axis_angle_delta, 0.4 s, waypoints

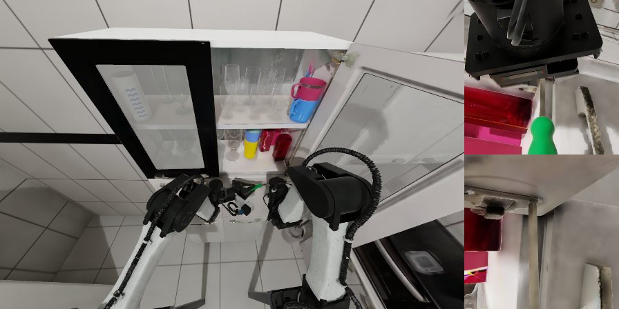R 413 -293 9, 83 -42 -37, -43 -8 -90, 21. L 379 -161 15, 21 -98 -3, -26 -3 -96, 19. Camera 54 -21 582, 69 -9 -72, -11 -99 2

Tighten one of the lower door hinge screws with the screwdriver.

right position: 0.0 0.0 0.0; rotation: -0.83 0.45 0.32 0.1
left position: 0.5 -0.2 0.0; rotation: 0.23 -0.97 0.00 39.4; gripper: 0.0
